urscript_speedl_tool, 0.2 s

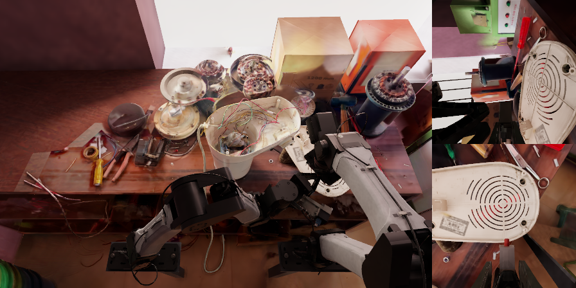R 305 717 317, 32 92 20, 51 1 -86, 30. L 288 745 304, 84 16 52, -14 99 -8, 12. Camera 858, -2 87 50, 100 2 0

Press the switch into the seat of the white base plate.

speedl(in_tool([0.002, -0.003, 0.032, -0.01, -0.01, -0.02]), a=5) # right
rq_move(173) # right
speedl(in_tool([0.000, 0.000, 0.000, 0.00, 0.00, 0.00]), a=5) # left
rq_move(255) # left
